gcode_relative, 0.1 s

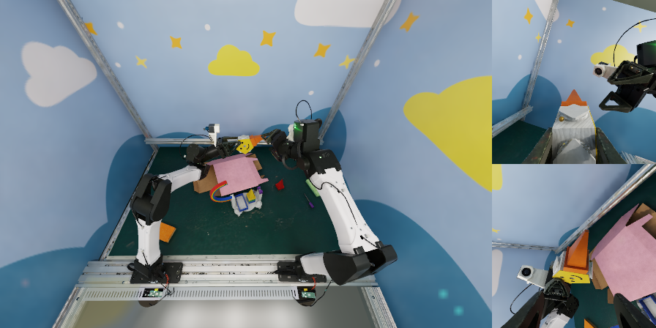R 398 -153 381, 73 52 -44, -13 -53 -84, 64. L 452 -30 343, 19 -91 36, -94 -6 32, 38. Camera -52 -56 800, 63 -2 -78, -1 -100 2

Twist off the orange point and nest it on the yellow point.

T1 G91 G1 X5.7 Y0.4 Z2.1 A1.3 B1.5 C-0.2 S64.9
T2 G91 G1 X0.0 Y0.0 Z0.0 A0.0 B0.0 C0.0 S0.0
